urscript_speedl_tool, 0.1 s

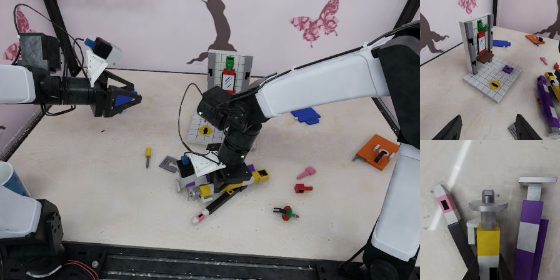R 30 504 375, -27 96 -8, -38 -3 93, 18. L -169 352 521, 83 31 46, 48 -1 -88, 58. Camera 543, 2 69 72, 100 -3 0

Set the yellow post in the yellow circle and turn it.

speedl(in_tool([0.009, -0.016, -0.065, 0.04, -0.07, 0.01]), a=5) # right
rq_move(255) # right
speedl(in_tool([-0.003, -0.004, 0.000, 0.00, 0.00, 0.00]), a=5) # left
rq_move(94) # left
